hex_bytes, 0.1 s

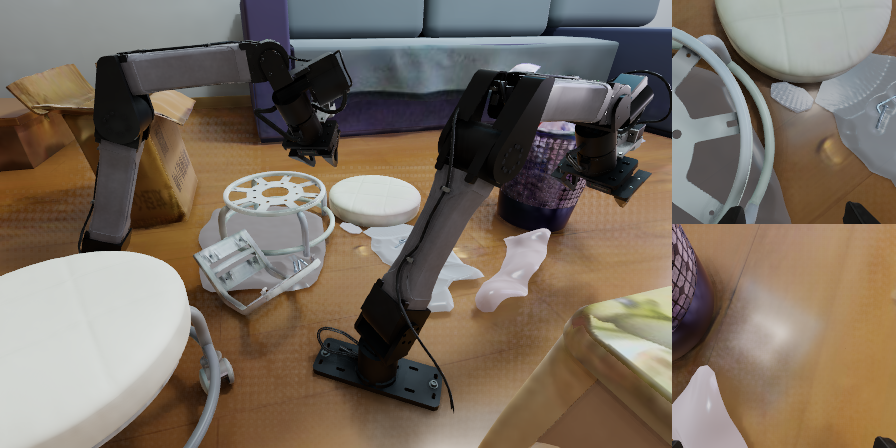R 532 297 639, 53 78 32, 51 1 -86, 92. L -28 256 714, 28 81 51, 93 -10 -36, 49. Camera 488, 0 50 86, 100 0 0

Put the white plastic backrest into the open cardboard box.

80080080080080080000A78B8467D27F37F982C7A8
